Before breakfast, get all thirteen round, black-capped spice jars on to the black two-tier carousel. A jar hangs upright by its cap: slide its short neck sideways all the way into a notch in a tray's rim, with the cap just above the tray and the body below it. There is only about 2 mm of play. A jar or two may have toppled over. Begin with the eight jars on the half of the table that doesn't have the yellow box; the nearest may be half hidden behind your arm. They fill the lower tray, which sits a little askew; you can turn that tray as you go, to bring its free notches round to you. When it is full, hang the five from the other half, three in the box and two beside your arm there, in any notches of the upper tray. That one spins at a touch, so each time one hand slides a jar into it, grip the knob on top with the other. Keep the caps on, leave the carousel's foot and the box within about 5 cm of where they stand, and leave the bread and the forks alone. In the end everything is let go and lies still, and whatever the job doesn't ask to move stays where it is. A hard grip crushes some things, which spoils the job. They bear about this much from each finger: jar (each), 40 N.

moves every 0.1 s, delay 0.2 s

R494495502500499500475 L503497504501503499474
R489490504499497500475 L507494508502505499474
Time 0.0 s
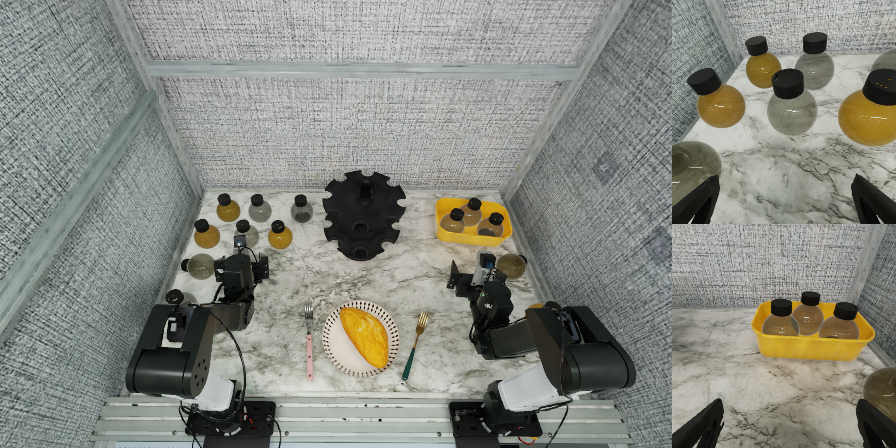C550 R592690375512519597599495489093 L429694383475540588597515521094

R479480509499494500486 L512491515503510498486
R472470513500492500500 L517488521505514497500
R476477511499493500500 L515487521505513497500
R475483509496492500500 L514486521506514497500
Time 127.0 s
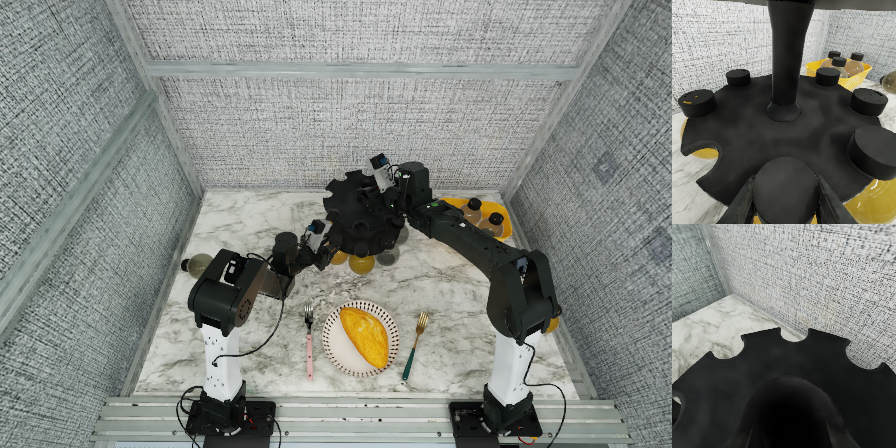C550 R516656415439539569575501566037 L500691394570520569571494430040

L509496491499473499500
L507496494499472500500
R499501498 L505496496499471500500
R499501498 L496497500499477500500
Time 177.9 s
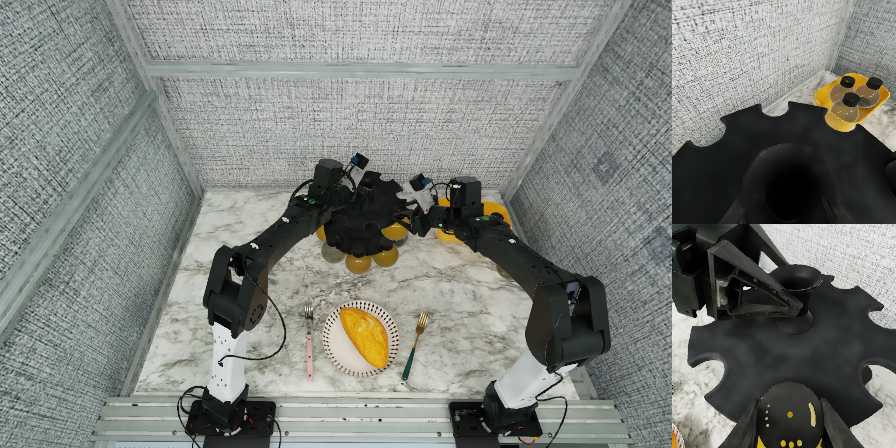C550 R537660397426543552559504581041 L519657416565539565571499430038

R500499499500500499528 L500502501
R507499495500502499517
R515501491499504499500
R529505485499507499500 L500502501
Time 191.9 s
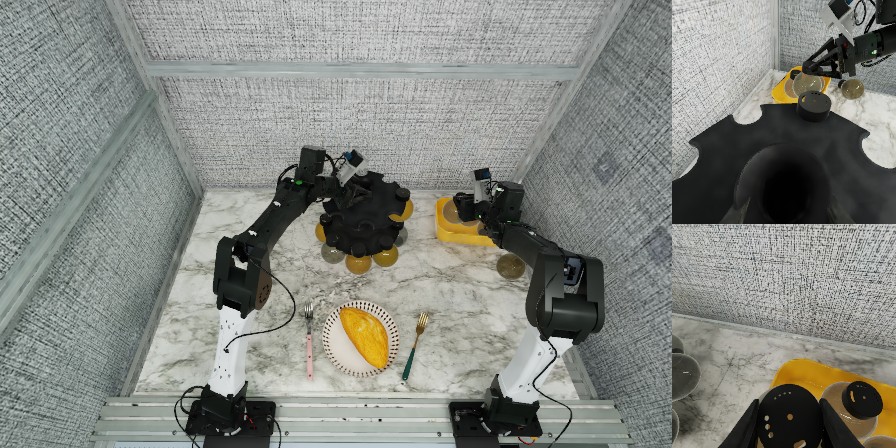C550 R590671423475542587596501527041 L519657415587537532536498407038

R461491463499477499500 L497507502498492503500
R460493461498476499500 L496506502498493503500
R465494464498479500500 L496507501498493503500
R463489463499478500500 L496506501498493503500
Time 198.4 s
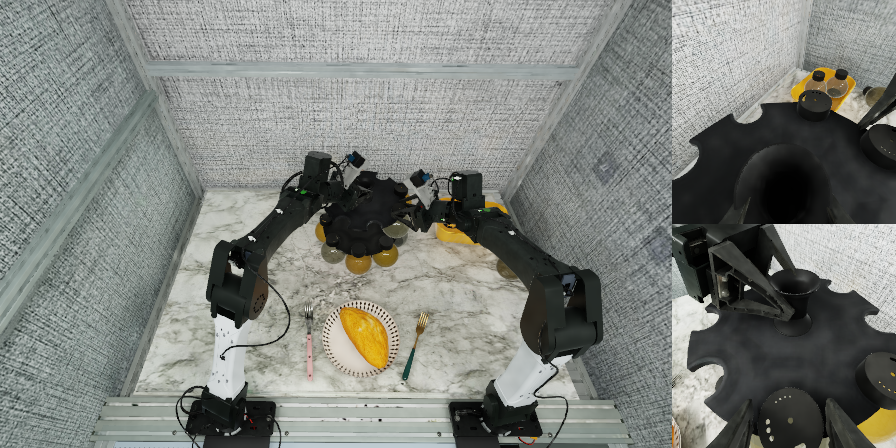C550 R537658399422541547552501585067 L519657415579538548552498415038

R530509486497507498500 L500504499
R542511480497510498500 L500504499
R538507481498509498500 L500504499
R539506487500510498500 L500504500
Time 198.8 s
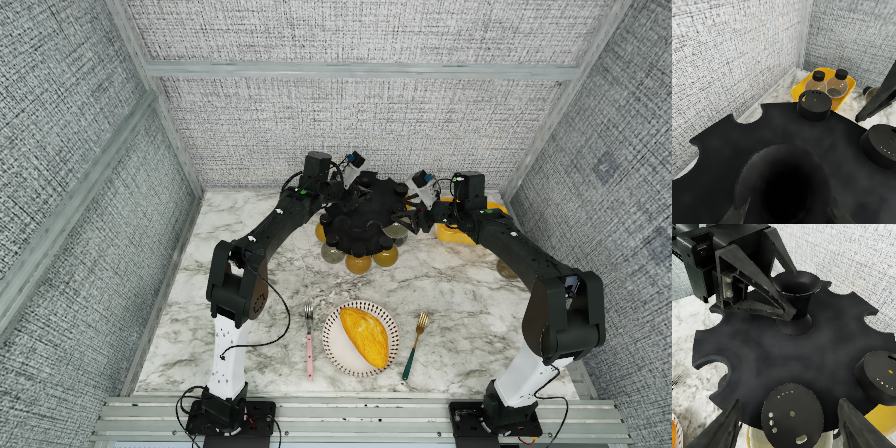C550 R542660396424543549555503583068 L519657415579538548552498415038

R540511490501511498500 L500504500
R547519490499513498500 L500504500
R537516492499511498500 L500504499
R536512498500511498500 L500504500
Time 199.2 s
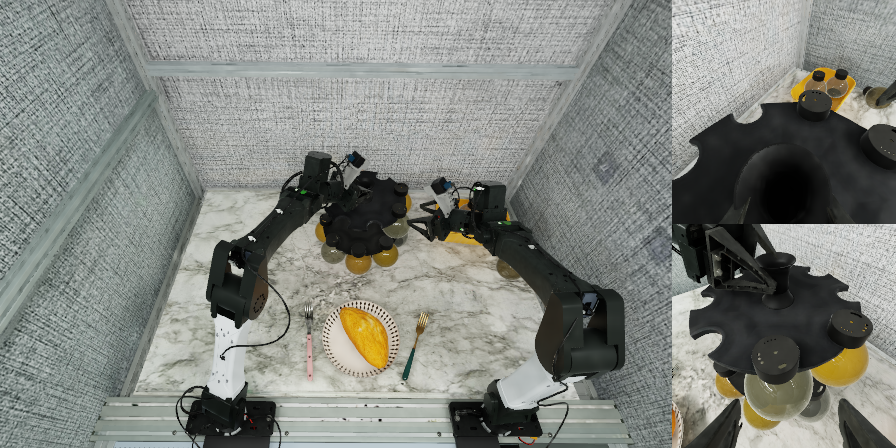C550 R555662393430543557564503577068 L519657415579538548552498415038

R539511502501512498500 L500504500
R547515503500515498500 L500504499
R540513502499514499500 L500504499
R539513503499514499500 L500504500
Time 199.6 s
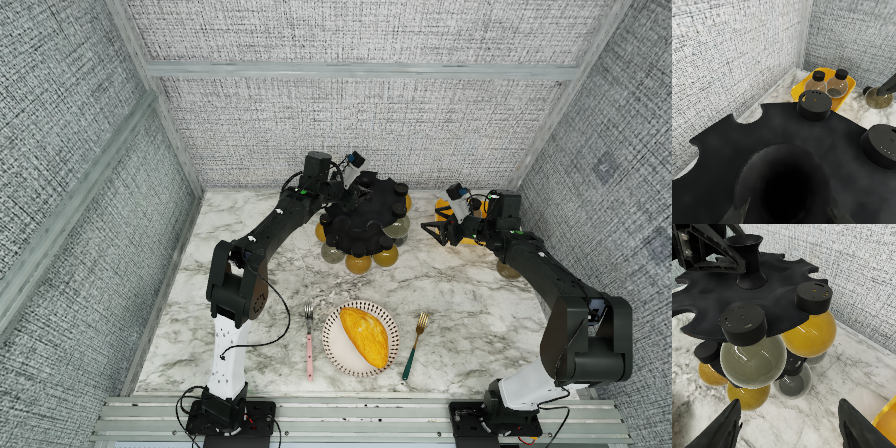C550 R566665395436542564571502570068 L519657415579538548552498415038

R540512506499515498500 L500504500
R547515508499518498500 L500504500
R541515506498516498500 L500504499
R541520506497516498500 L500504500
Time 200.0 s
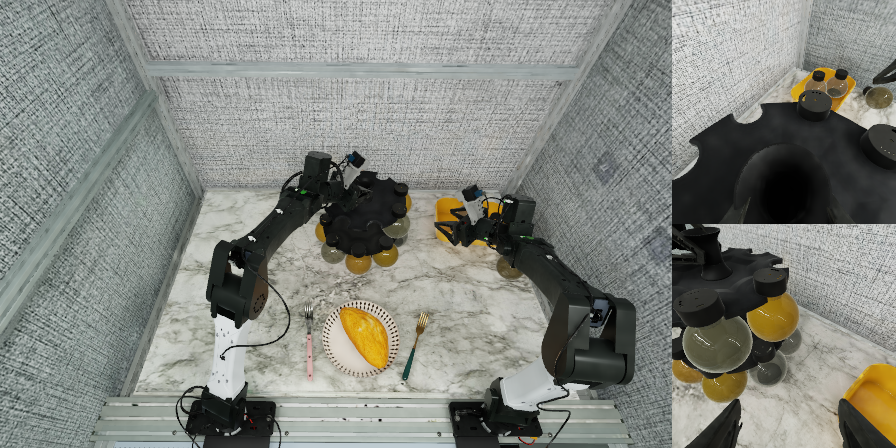C550 R575665397442540571578501563068 L519657415579538548552498415038

R543523508496517499500 L500504500
R550528510496520499500 L500504500
R542527506495517499500 L500504499
R541527505495516499500 L500504499
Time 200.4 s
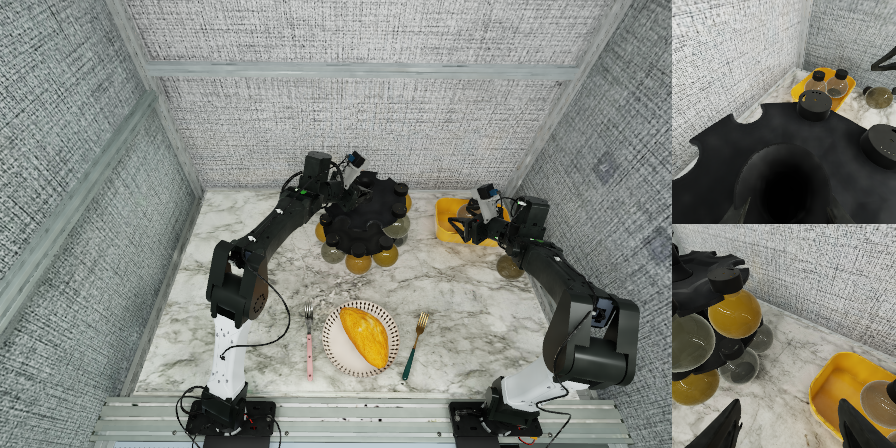C550 R587667401453539579586500551068 L519657415579538548552498415038

R544524506496517499500 L500504500
R551527507497519499500 L500504500
R543525504496516499500 L500504499
R542525504496516499500 L500504499
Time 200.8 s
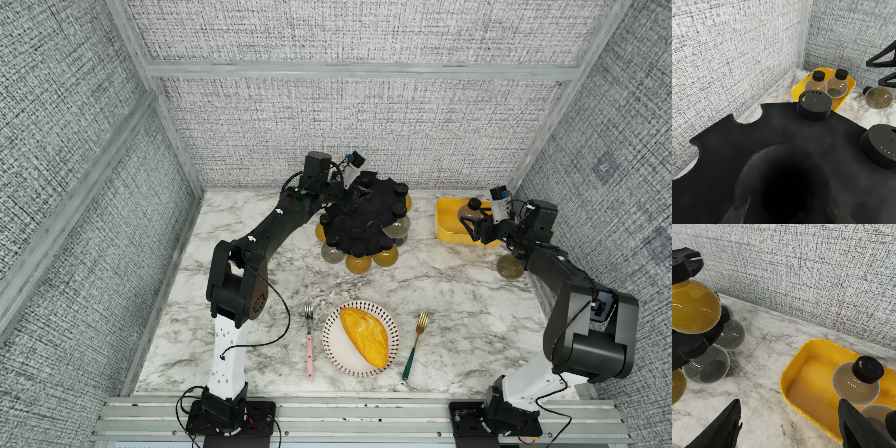C550 R598671404463539585592500540068 L519657415579538548552498415038

R544524504496516500500 L500504500
R551525506497518500500 L500504500
R543521504497516500500 L500504499
R540518506497514499500 L500504500
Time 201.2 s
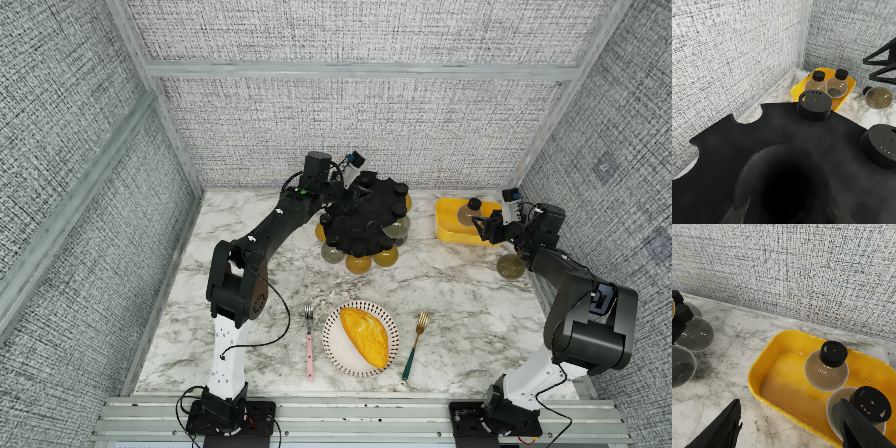C550 R607675406472539587595501530068 L519657415579538548552498415038

R537514507498513498500 L500504500
R539514509499513498500 L500504499
R538514507498513499500 L500504500
R530512504498510499500 L500504499
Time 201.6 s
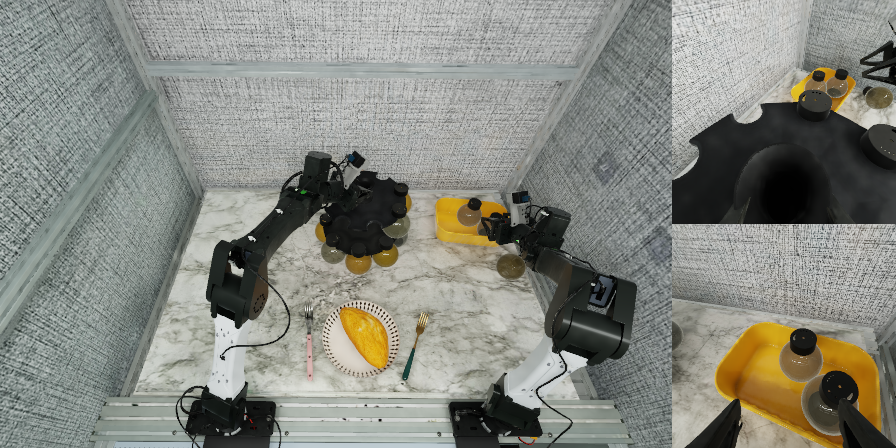C550 R617680409481540590598501521068 L519657415579538548552498415038

R523511504498509499500 L500504500
R520511505499508498500 L500504500
R518512505498508499500 L500504500
R517513505498508499500 L500504499
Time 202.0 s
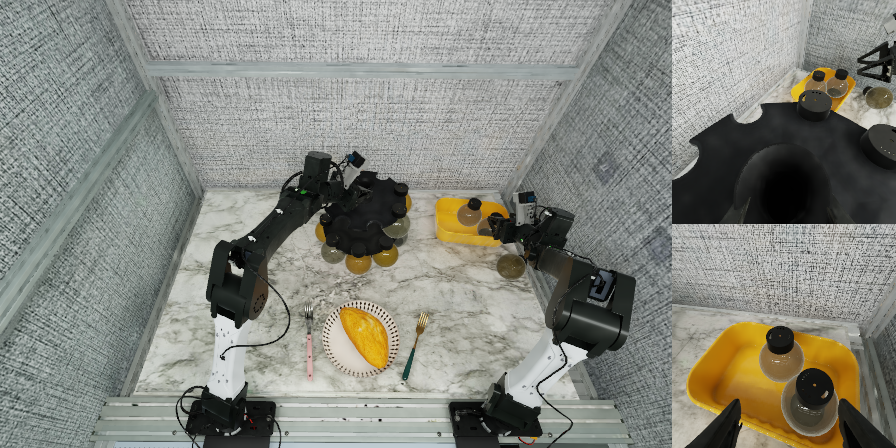C550 R621681412484540590599501517068 L519657415579538548552498415038

R517512504498508499500 L500504500
R516511504498508499500 L500504499
R516511504498507499500 L500504500
R514510503498507499500 L500504500
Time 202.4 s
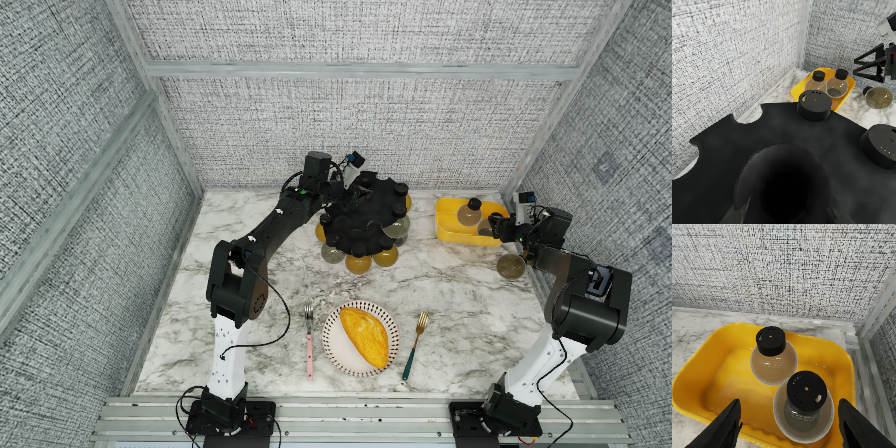C550 R623683414486540591599501514068 L519657415579538548552498415038

R513509501498506498500 L500504499
R511508499497506498500 L500504500
R512507498497505499500 L500504500
R511507497497505499500 L500504499
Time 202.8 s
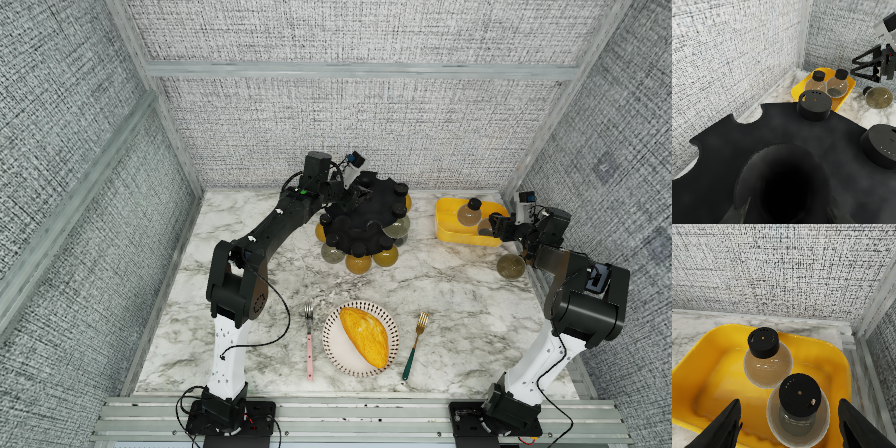C550 R624684415488539591599501513068 L519657415579538548552498415038

R511508497497505499500 L500504500
R507510497497504499500 L500504500
R506509497497503500500 L500504500
R504507496498502500500 L500504499
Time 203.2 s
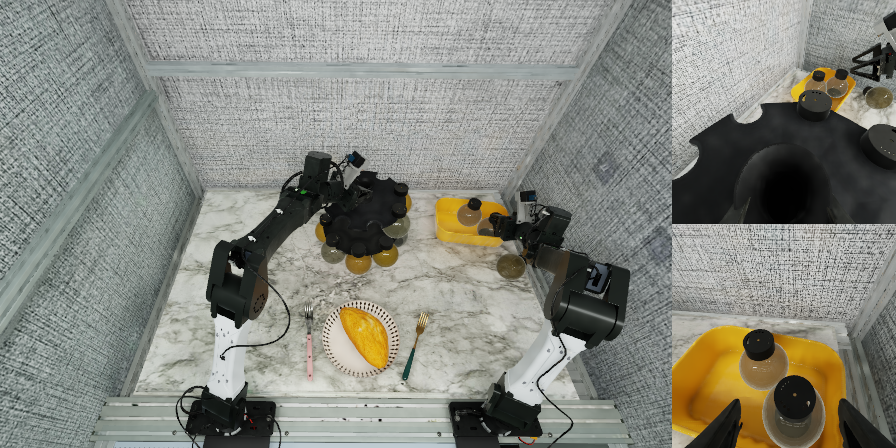C550 R626684415491540591600500510068 L519657415579538548552498415038

R502505496 L500504500
R501504497 L500504499
R500504497 L500504499
R499504497 L500504500
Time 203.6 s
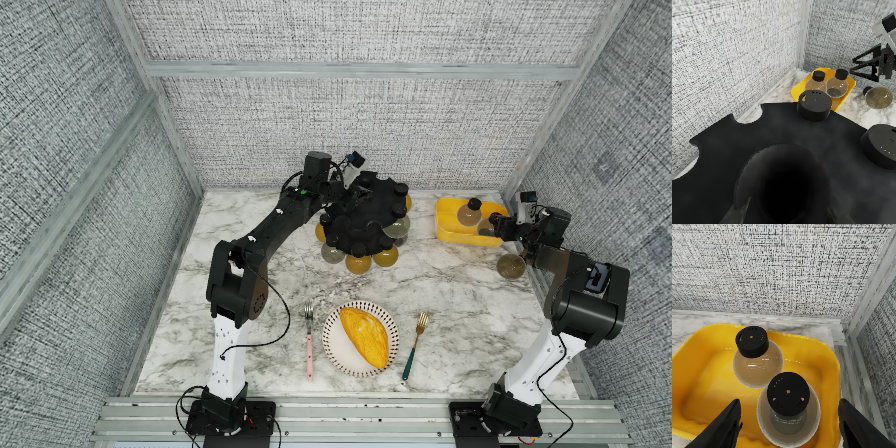C550 R626685415493540591600500508068 L519657415579538548552498415038

R499504497 L500504500
R499502498 L500504500
L500504500
L500504499
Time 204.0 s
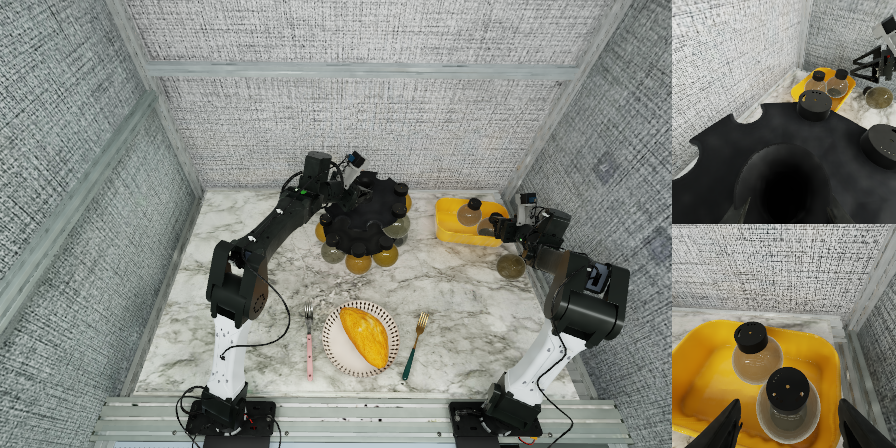C550 R626686414492542591600500508068 L519657415579538548552498415038

L500504500
R499498500 L500504500
L500504500
L500504500
R499498500 L500504500
L500504499
L500504500
L500504500
L500504500
R499504505 L500504500
R498509511 L500504500
R498513514 L500504499
R499514517 L500504500
R499508518 L500504500
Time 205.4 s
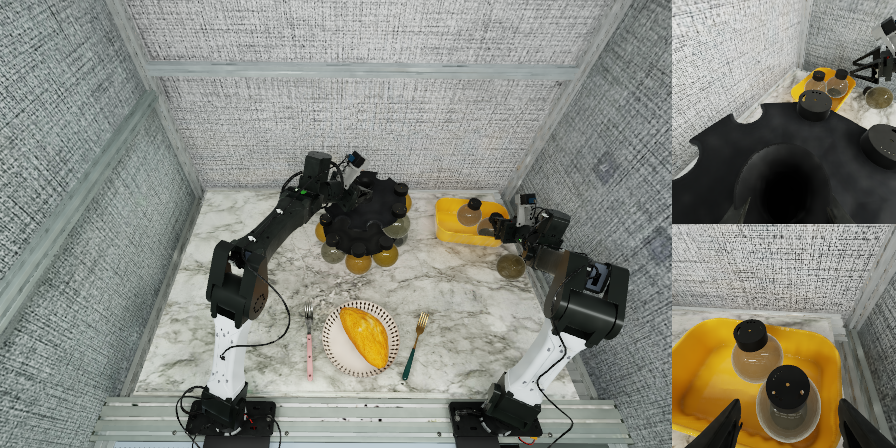C550 R627689415492543590600501508068 L519657415579538548552498415038

R500498517504500499500 L500504500
R501494516504501498500 L500504500
R501495516504501498500 L500504500
R501498516503501499500 L500504500
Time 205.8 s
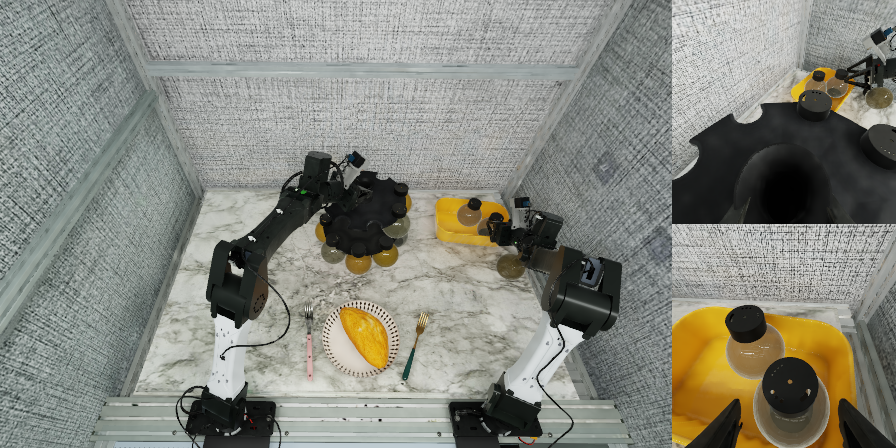C550 R626693417491544589600502509068 L519657415579538548552498415038

R500501516503501499500 L500504500
R500503516 L500504499
R501500514503501499500 L500504500
R501496512503502499500 L500504500
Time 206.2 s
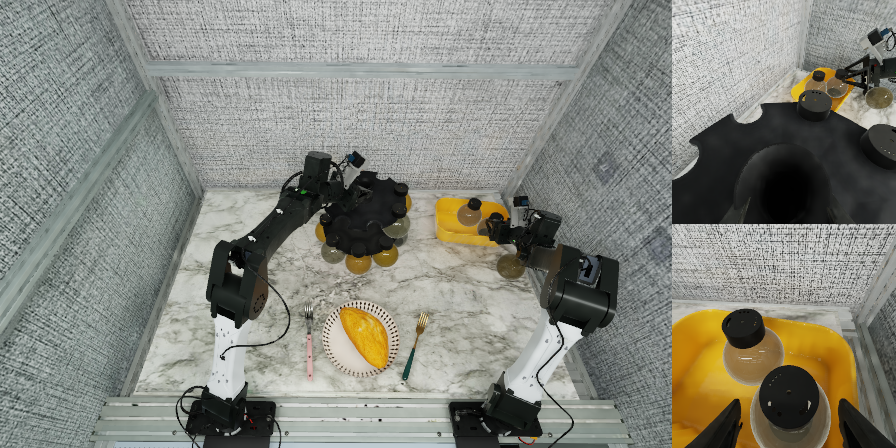C550 R626695419491544589600502510068 L519657415579538548552498415038

R502494511503502499500 L500504500
R502493510503502499500 L500504499
R501493510503501498500 L500504500
R501493510503501498500 L500504500
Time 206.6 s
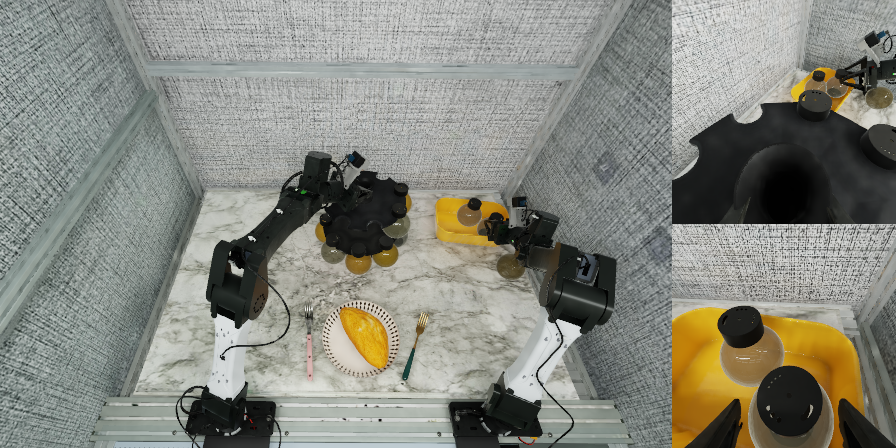C550 R626695419491544590600502509068 L519657415579538548552498415038

R501495508503501499500 L500504500
R501498505 L500504499
R501501502 L500504499
L500504500
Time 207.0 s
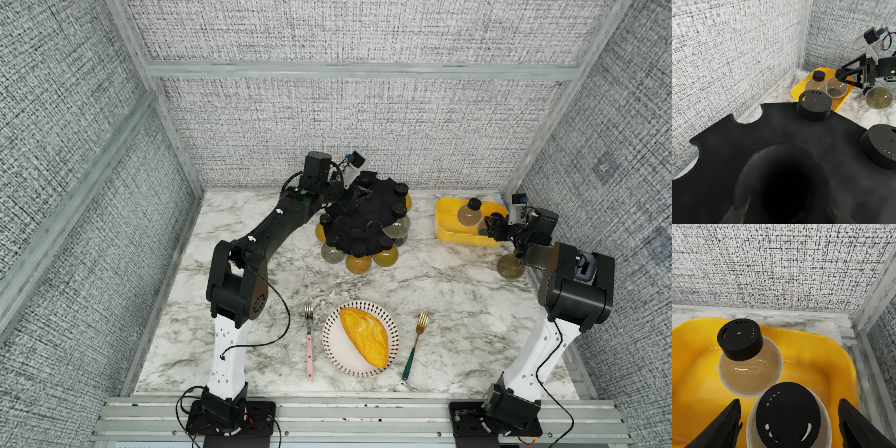C550 R626694422492541591600500508068 L519657415579538548552498415038

L500504500
L500504500
L500504499
L500504500
L500504499
R500500499499500500495 L500504500
R500500499499500500495 L500504500
R500500499499500500490 L500504499
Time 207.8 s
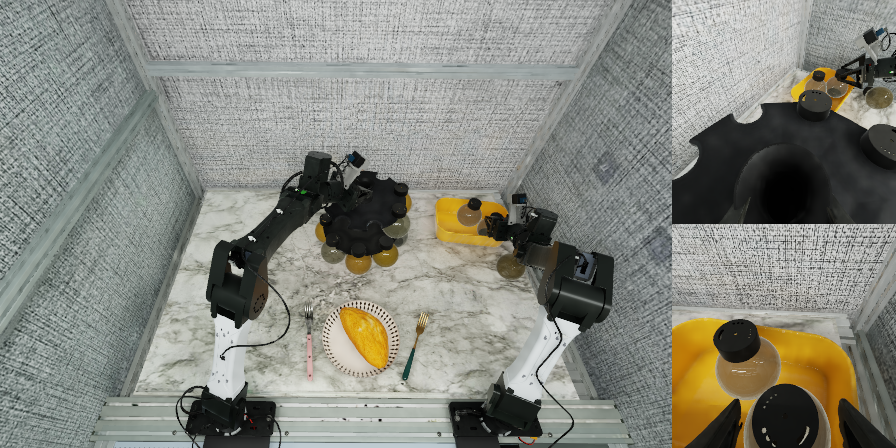C550 R626694422493541591600500508067 L519657415579538548552498415038

R499501499499500500490 L500504500
R500501499499500500490 L500504500
R500501499499500500490 L500504499
R500501499499500500490 L500504500
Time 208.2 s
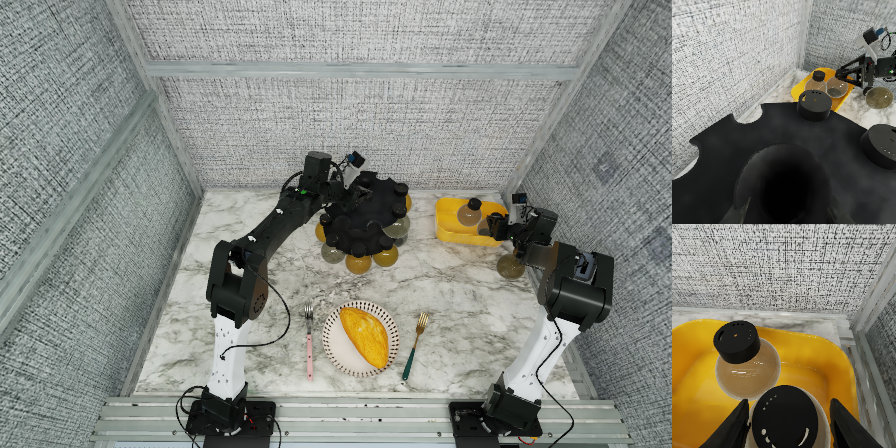C550 R626694422493541591600500508051 L519657415579538548552498415038

R500500499500500500490 L500504500
R500499500500500500490 L500504500
R500499500500500499493 L500504500
R500499500500500500494 L500504500
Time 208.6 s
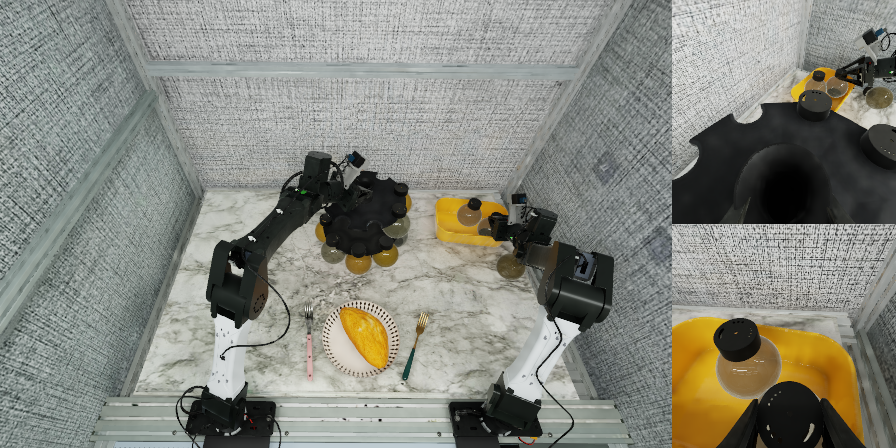C550 R626694422492542591600501508041 L519657415579538548552498415038

R500499500500500500495 L500504500
R500499500500500500495 L500504499
R500491500500500500505 L500504500499498501500
R500482499 L500504500499494501500
R500470499 L499504501499490501500
R500456499 L497504502499488501500
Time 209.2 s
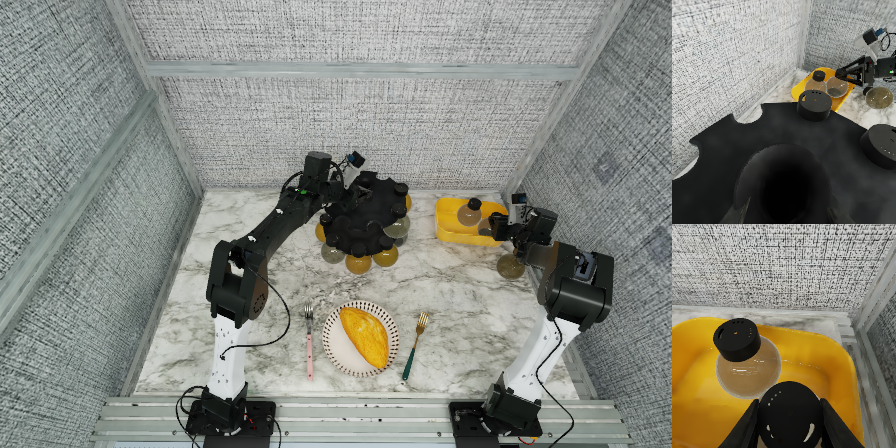C550 R626694422492543590600501508041 L519657415578538549554498416038

R498443497503499499500 L497504503499487500500
R497437495504497498500 L497504503499487500500
R496452494503497499500 L497504502499490500500
R488464485501495499500 L498505502499492500500
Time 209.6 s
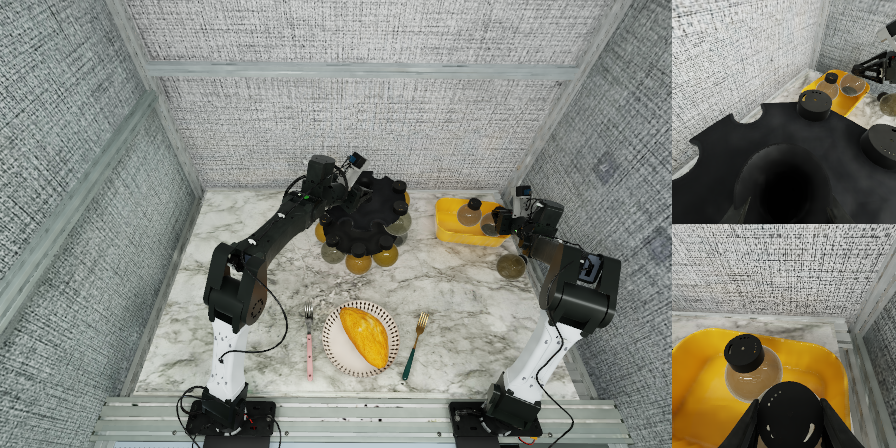C550 R626682422492543590600501508041 L518657416572539558564498423038

R479473477500492500500 L498505502499492500500
R473472469500490500500 L499505501499492500500
R465474467500488500500 L498505502499491500500
R460478469501487500500 L498505502498491500500
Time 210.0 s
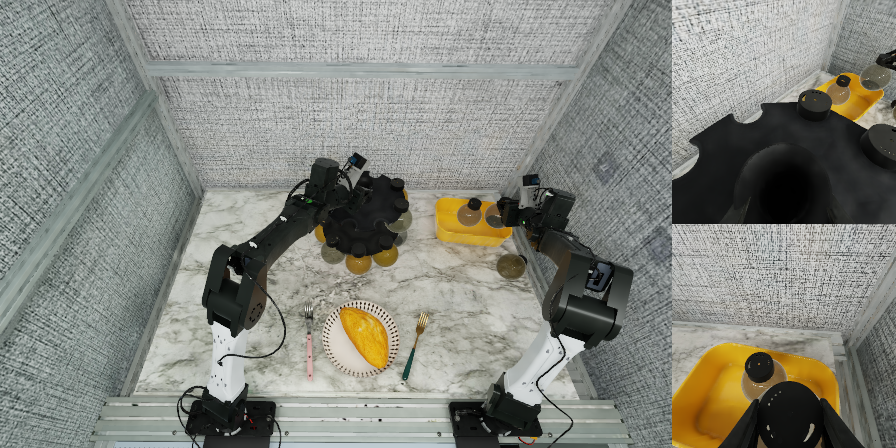C550 R622671416489542590599500512041 L518657416566539565571498429038

R455485470500486501500 L498505502498491501500
R452493473499485501500 L498505502498491500500
R452495475499485501500 L498505502499491500500
R451495476500485501500 L498505502499490500500
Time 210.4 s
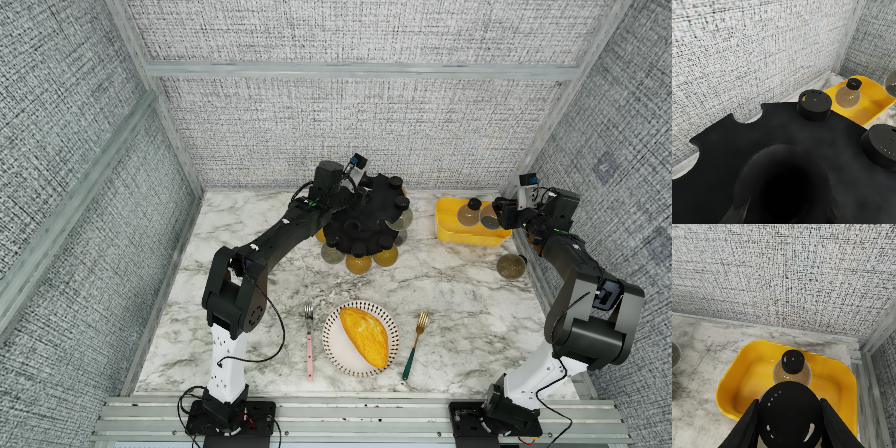C550 R610665409478542588597501524041 L518657416560539570576499435038

R465497482500488501500 L498505502499493500500
R465496482500488501500 L498505502499493500500
R463496482500488500500 L498505502499493500500
R455497478500486500500 L498505501499492500500
